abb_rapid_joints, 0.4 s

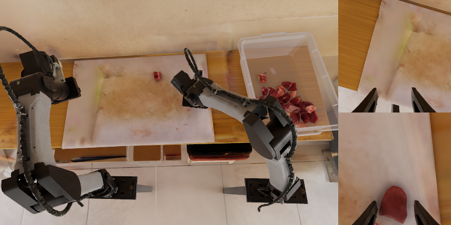R joints 44 124 89 -44 15 49, 354 -28 25, 32 -6 -95, -12 -99 2, 52. L joints 19 82 78 -62 0 0, 313 418 209, 38 13 -91, 33 -95 1, 49. Camera -6 22 872, 34 7 -94, 2 -100 -7
T_ROB_R: MoveAbsJ [44.4,123.8,89.5,-44.2,15.3,49.3], vmax, fine, tool0;
T_ROB_R: g_MoveTo 52.4;
T_ROB_L: MoveAbsJ [19.2,82.1,78.1,-62.0,0.3,0.0], vmax, fine, tool0;
T_ROB_L: g_MoveTo 48.8;

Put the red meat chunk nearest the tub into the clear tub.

T_ROB_R: MoveAbsJ [44.4,123.8,89.5,-44.1,15.3,49.3], vmax, fine, tool0;
T_ROB_R: g_MoveTo 45.6;
T_ROB_L: g_MoveTo 49.6;
